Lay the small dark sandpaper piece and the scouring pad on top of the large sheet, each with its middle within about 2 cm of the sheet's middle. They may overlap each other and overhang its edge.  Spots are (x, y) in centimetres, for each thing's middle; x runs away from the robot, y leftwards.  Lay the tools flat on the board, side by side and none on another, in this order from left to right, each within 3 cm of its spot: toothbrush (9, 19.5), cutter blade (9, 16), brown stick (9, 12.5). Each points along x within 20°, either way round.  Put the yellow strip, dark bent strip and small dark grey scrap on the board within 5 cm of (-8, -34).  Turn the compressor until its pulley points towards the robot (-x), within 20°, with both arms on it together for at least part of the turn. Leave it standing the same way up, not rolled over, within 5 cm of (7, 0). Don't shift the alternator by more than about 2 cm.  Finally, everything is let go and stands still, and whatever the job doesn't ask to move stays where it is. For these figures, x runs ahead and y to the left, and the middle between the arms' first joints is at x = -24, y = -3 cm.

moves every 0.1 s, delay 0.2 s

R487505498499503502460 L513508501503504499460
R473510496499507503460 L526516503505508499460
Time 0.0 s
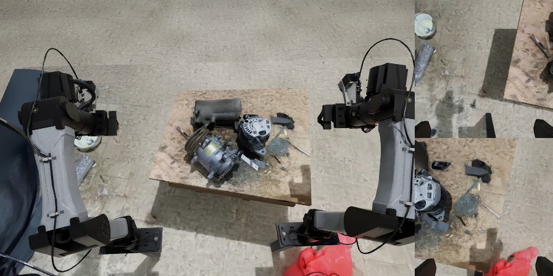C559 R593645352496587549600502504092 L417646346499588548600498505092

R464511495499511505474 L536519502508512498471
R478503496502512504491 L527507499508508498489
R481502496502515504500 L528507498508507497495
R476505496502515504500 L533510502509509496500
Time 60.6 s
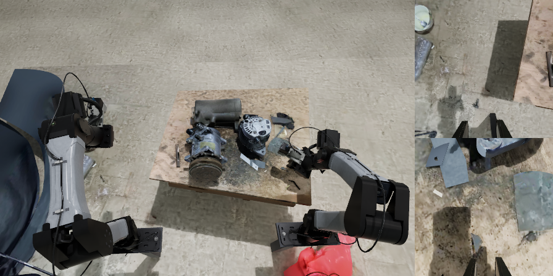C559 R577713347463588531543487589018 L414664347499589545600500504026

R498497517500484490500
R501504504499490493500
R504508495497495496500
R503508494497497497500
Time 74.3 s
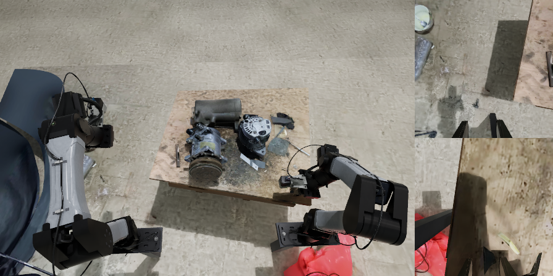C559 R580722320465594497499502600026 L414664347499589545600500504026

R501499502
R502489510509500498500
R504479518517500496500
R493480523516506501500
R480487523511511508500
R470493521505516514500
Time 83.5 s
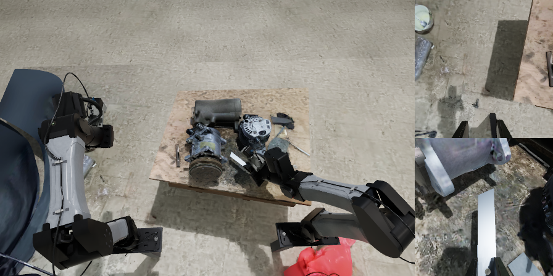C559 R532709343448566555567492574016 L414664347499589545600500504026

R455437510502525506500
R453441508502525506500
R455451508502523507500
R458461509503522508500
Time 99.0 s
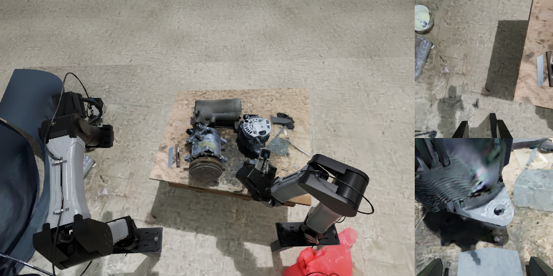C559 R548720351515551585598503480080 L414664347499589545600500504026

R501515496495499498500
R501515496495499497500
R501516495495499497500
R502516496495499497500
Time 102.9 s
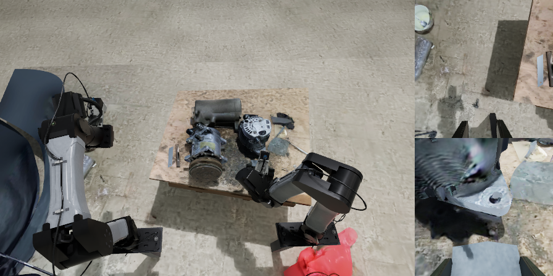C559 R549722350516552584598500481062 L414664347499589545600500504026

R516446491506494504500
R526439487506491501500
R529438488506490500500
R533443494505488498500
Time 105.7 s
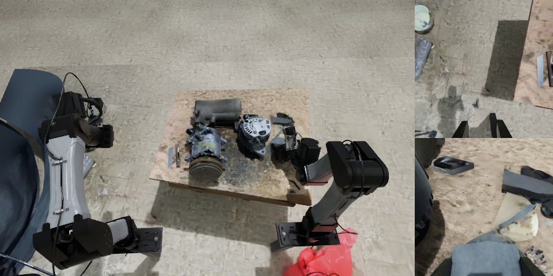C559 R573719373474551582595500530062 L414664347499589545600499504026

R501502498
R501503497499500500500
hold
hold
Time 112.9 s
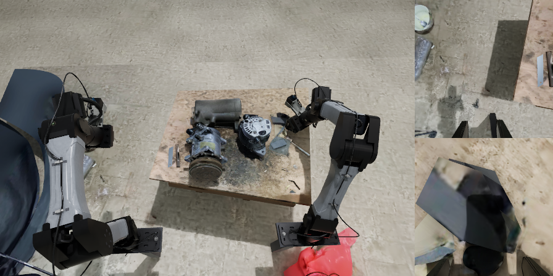C559 R592720399477590536583499556066 L414664347499589545600499504026

R502506499499500499495
R501507499498500500495
R501507499498500500495
R501507499498500500495
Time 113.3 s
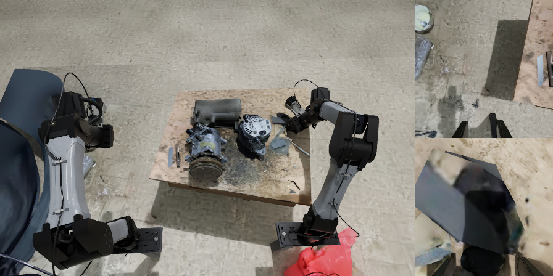C559 R593722398478591534583500556058 L414664347499589545600499504026

R500507499498500500495
R501508498498501500495
R500511497
R500514496496501500500
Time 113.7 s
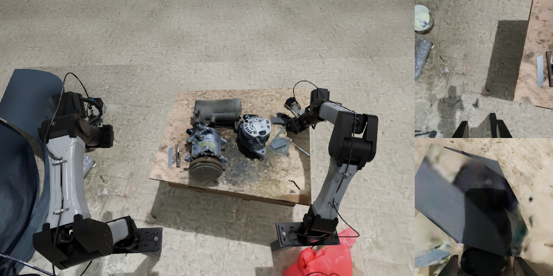C559 R593723398477591534583500556051 L414664347499589545600499504026

R500515495496500500500
R500518494495500500500
R500500500500500500500
hold
R500500499
R500499499
hold
R500499499500500500495
R500499499500500500495
R500499499500500500494
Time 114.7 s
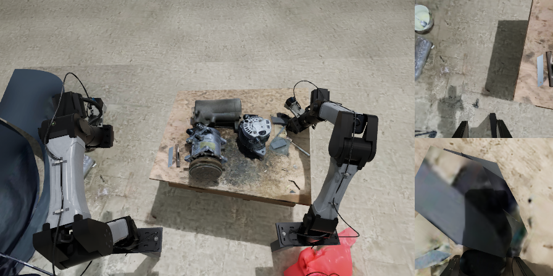C559 R593723398477591534583500556047 L414664347499589545600499504026

R500499499500500500494
R500499499500500500494
R500499499500500500494
R500499499500500500494
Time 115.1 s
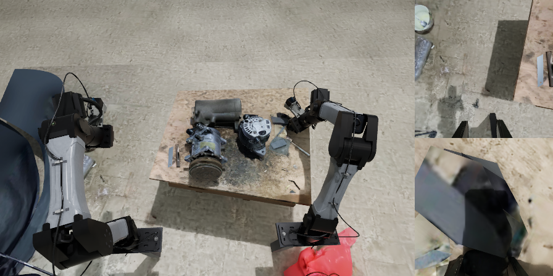C559 R593723398477591534583500556039 L414664347499589545600499504026

R500499499500500500494
R500499499500500500494
R500499499500500500494
R500499499500500500494
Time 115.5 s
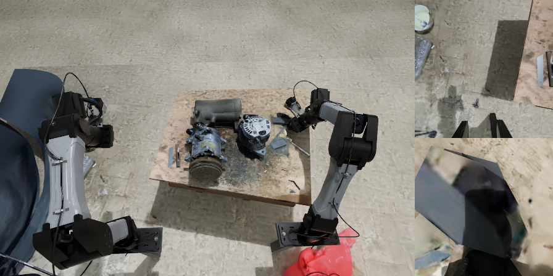C559 R593723398477591534583500556031 L414664347499589545600499504026

R500500499500500500495
R500500499499500500507
hold
hold
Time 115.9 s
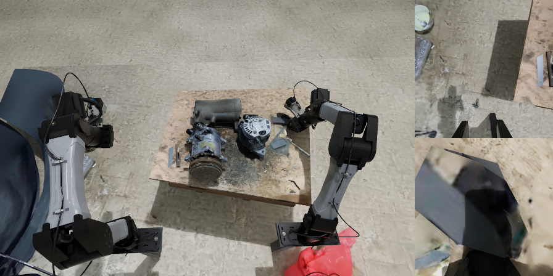C559 R593723398477591534583500556030 L414664347499589545600499504026

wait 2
R513493501501503500500
R526487502503506499500
R525476505506506499500
R518466508509504498500
R494465499509505499500
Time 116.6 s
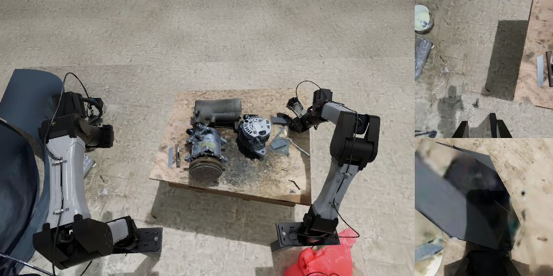C559 R596723398477591534584501554030 L414664347499589545600499504026

R476468489507506500500
R470475483505509501500
R465479482504510502500
R467481480504512502500
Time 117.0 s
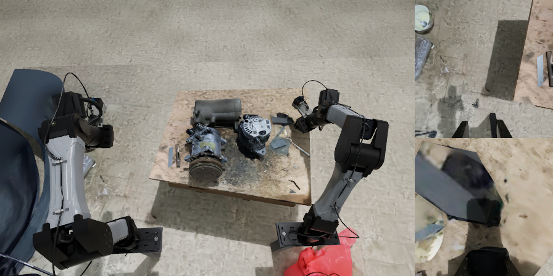C559 R596717394480590540587497549030 L414664347499589545600499504026

R469481481504513502500
R469481481505513503500
R469481481505514503500
R471482481504514503500
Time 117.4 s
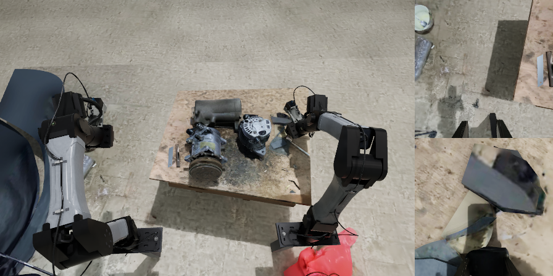C559 R585714386483589542591498542030 L414664347499589545600499504026

R481484491504511502500
R493494495501509501500
R500503494499506501500
R500508492498504500500
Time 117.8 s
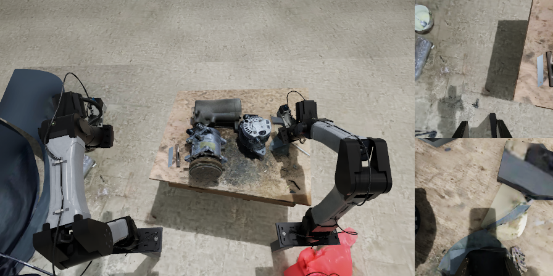C559 R576712379485589544594499534030 L414664347499589545600499504026

R499507492499503500500
R499505495499502500500
R498503497
R498502499500501500500
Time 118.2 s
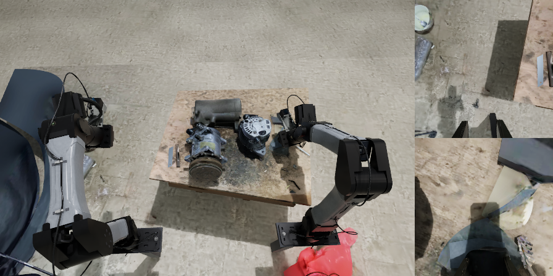C559 R577716375486591539595501531030 L414664347499589545600499504026

R498503498
R498504499500501500500
R498505498
R498503500
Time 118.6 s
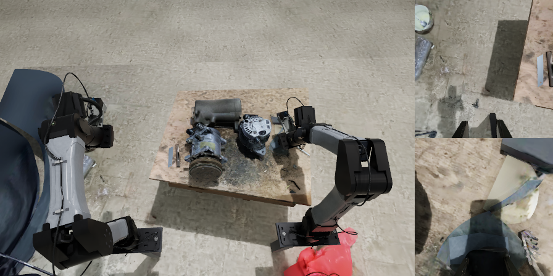C559 R577717373486592538595501531030 L414664347499589545600499504026

R498501501
R498499503
R498498504
R498498504
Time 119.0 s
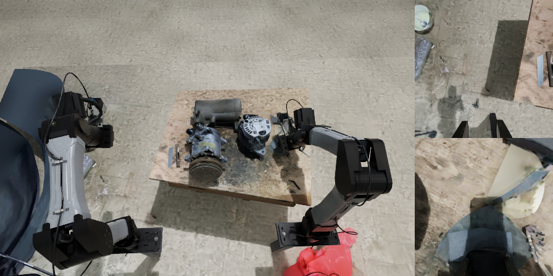C559 R577718372487592537595501531030 L414664347499589545600499504026

R498498504
R498498504
R498498504
R498499503
R498499502
R498500501
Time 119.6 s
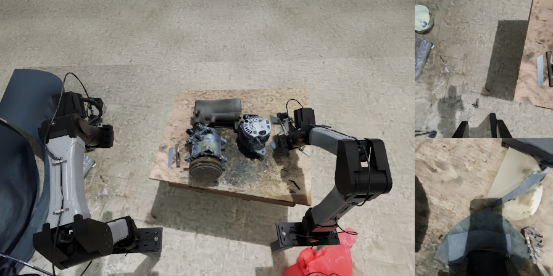C559 R577718373487591538595501530030 L414664347499589545600499504026

hold
hold
hold
hold
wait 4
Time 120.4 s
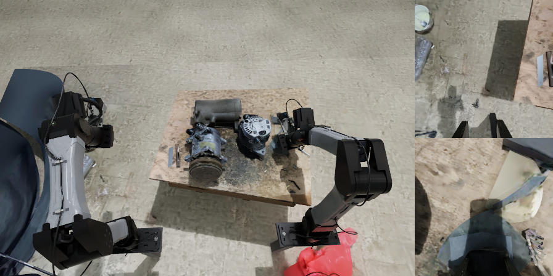C559 R576718373487591539595501530030 L414664347499589545600499504026

R500500500499500500514
R500500500499500500512
R500500500499500500506
hold
hold
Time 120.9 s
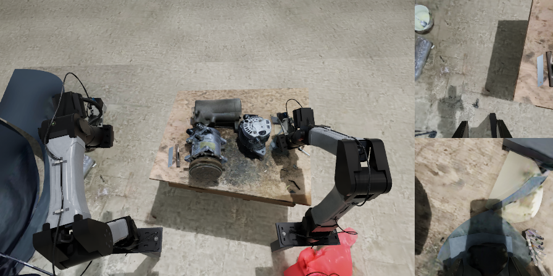C559 R576718373487591539595501530043 L414664347499589545600499504026

hold
hold
hold
R500481506506500500500
R499463511512500501500
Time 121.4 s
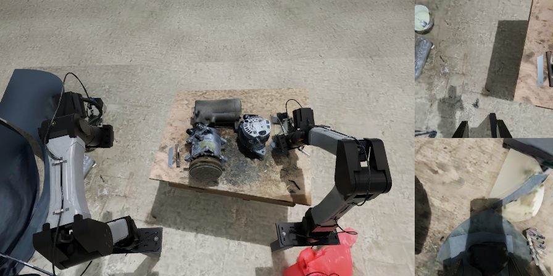C559 R576718372487592538595501530043 L414664347499589545600499504026

R510464511515495502500
R521472509517489502500
R529487504516483502500
R530496497513479502500
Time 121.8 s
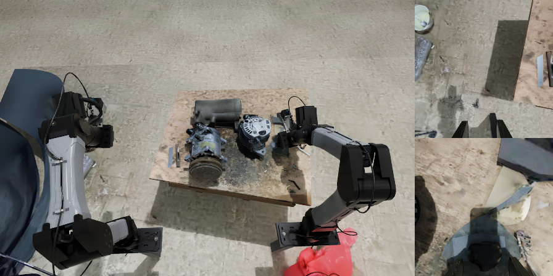C559 R579710376486586549595498531043 L414664347499589545600499504026

R525495497514476502500
R522492499516474503500
R521494498516473503500
R520497498516473503500
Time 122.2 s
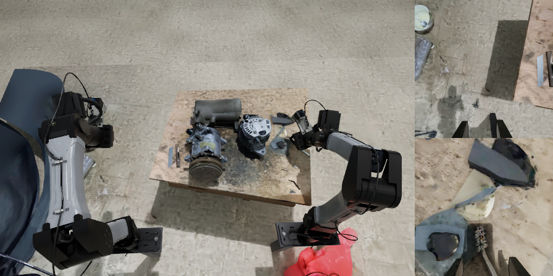C559 R590711376479581555591495542043 L414664347499589545600499504026

R521497499517473503500
R521492503519473503500
R513486507517479502500
R500489503513485502500
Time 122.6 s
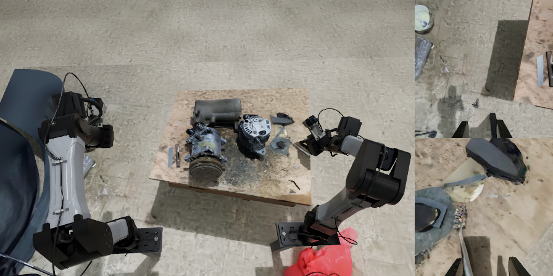C559 R601714373463574557579494560043 L414664347499589545600499504026

R492495497507490503500
R492501493503494504500
R493505491500496504500
R493507490499497504500
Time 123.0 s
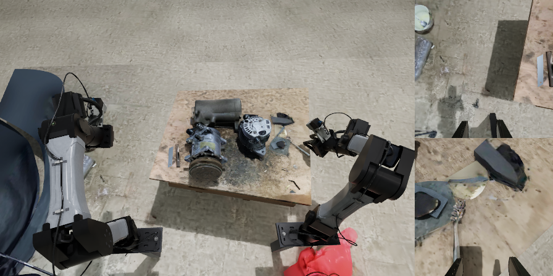C559 R602713374456569558572489568043 L414664347499589545600499504026

R493508489499498504500
R493508489498498505500
R493508489499498505500
R494507490499498504500
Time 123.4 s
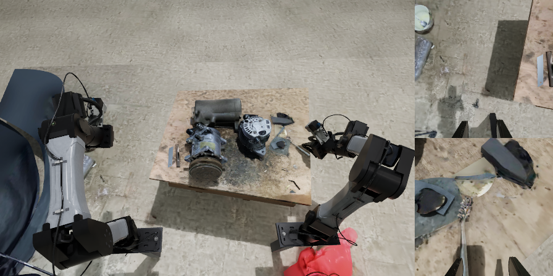C559 R601715372455570555572492569043 L414664347499589545600499504026

R494505491499498504500
R496502494500499503500
R496501494501499503500
R496501495501499503500
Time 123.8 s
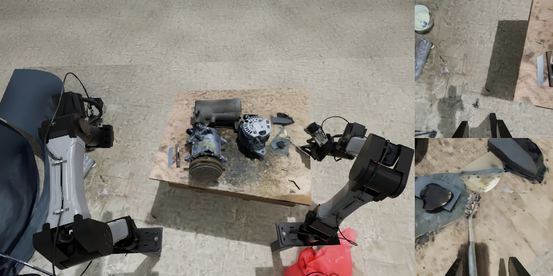C559 R600717370454570554572494569043 L414664347499589545600499504026

R497500496501499503500
R498499497502499503500
R498499497502499503500
R498499497502499503500
